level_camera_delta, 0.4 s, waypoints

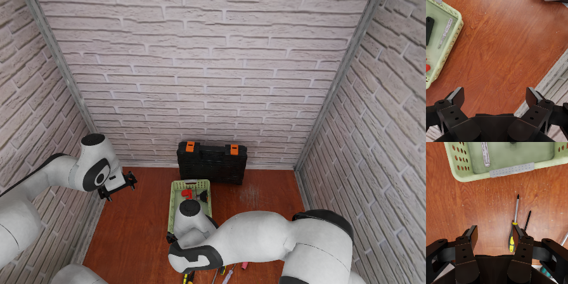R -118 1006 346, -16 99 -3, 98 16 -10, 49. L -370 843 497, 0 100 0, -83 0 -56, 85. Camera 1157, 1 73 69, 100 -1 0

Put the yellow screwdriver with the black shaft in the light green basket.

R516503426502507493499 L500500500500500500500
